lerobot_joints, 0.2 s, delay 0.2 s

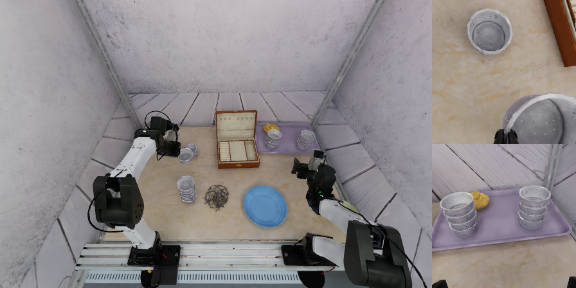R joints -8 67 19 32 -1 1, 354 -359 166, 95 -15 -28, -15 -99 0, 92. L joints -2 95 81 -50 16 7, 398 241 182, 41 -28 -87, -27 -95 18, 4. Camera -121 50 851, 65 1 -76, 0 -100 -1
{"right_j1.pos": -8.5, "right_j2.pos": 66.7, "right_j3.pos": 18.5, "right_j4.pos": 32.4, "right_j5.pos": -0.7, "right_j6.pos": 0.7, "right_grip.pos": 100, "left_j1.pos": -2.4, "left_j2.pos": 95.3, "left_j3.pos": 81.1, "left_j4.pos": -49.9, "left_j5.pos": 16.0, "left_j6.pos": 7.2, "left_grip.pos": 4}

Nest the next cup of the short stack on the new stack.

{"right_j1.pos": -8.5, "right_j2.pos": 66.7, "right_j3.pos": 18.5, "right_j4.pos": 32.4, "right_j5.pos": -0.7, "right_j6.pos": 0.7, "right_grip.pos": 100, "left_j1.pos": -3.9, "left_j2.pos": 74.7, "left_j3.pos": 72.0, "left_j4.pos": -65.0, "left_j5.pos": 19.6, "left_j6.pos": 14.9, "left_grip.pos": 0}
